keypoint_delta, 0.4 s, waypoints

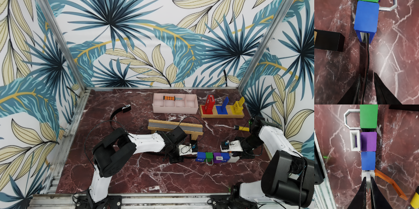R 399 788 323, -21 98 -1, 1 1 100, 8. L 137 842 324, 49 87 -2, 2 -3 -100, 29. Camera 865, 1 77 63, 100 -1 0

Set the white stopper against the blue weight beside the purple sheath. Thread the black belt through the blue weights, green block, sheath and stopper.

R499500501501500507500500491 L477494499507496495510494504
